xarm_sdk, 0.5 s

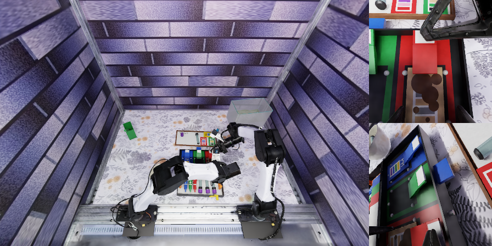R 333 -113 52, -18 81 -56, 77 -24 -59, 0. L 239 -106 45, 66 -4 -75, -5 -100 1, 56. Camera -143 68 886, 65 0 -76, 0 -100 0
right.set_servo_cartesian([333.0, -112.7, 51.7, -133.7, -35.5, 41.4])
right.set_gripper_position(0)
left.set_servo_cartesian([239.3, -106.0, 44.6, 179.4, -41.4, -2.3])
left.set_gripper_position(500)

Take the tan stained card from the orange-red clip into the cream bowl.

right.set_servo_cartesian([331.7, -112.9, 33.9, -134.0, -35.5, 42.2])
right.set_gripper_position(2)
left.set_servo_cartesian([241.6, -100.8, 38.5, 180.1, -41.0, -2.8])
left.set_gripper_position(505)
